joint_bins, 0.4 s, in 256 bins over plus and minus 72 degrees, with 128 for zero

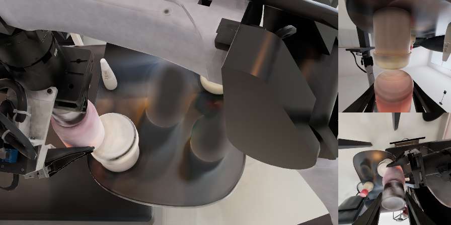R joints 49 123 117 -84 1 -103, 277 78 822, 1 0 -100, 47 88 0, 44. L joints 3 129 62 -61 78 -53, 278 76 728, -9 -98 -18, 100 -9 -1, 62. Camera -5 9 1328, 40 -9 -91, -32 -95 -5

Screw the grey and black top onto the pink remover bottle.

128 129 129 128 128 191 118 128 128 128 128 128 127 59
